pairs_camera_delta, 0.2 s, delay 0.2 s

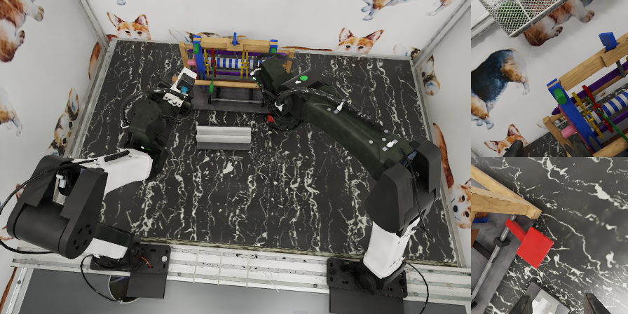R 136 -109 767, 15 0 99, 50 86 -8, 39. L -138 -209 712, 26 -91 33, 82 39 42, 39. Camera 801, 1 -40 -92

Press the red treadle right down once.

done
